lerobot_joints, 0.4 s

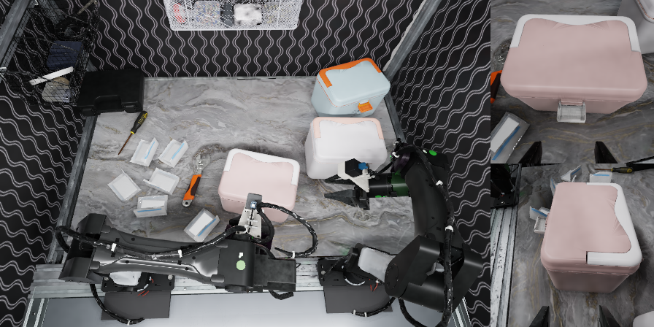R joints -19 70 55 -90 -60 -108, 181 -215 208, 16 86 -48, 98 -18 0, 39. L joints -96 92 80 -72 -50 -81, 98 -9 211, 75 -14 -65, -21 -98 -2, 46. Camera -99 17 897, 46 -2 -89, -3 -100 1
{"right_j1.pos": -19.5, "right_j2.pos": 70.0, "right_j3.pos": 54.6, "right_j4.pos": -90.1, "right_j5.pos": -59.8, "right_j6.pos": -108.2, "right_grip.pos": 40, "left_j1.pos": -95.8, "left_j2.pos": 91.9, "left_j3.pos": 80.0, "left_j4.pos": -72.0, "left_j5.pos": -50.0, "left_j6.pos": -80.8, "left_grip.pos": 48}

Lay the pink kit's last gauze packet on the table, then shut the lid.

{"right_j1.pos": -19.5, "right_j2.pos": 70.0, "right_j3.pos": 54.6, "right_j4.pos": -90.1, "right_j5.pos": -59.8, "right_j6.pos": -108.2, "right_grip.pos": 41, "left_j1.pos": -95.9, "left_j2.pos": 91.3, "left_j3.pos": 81.3, "left_j4.pos": -73.1, "left_j5.pos": -50.7, "left_j6.pos": -81.6, "left_grip.pos": 48}
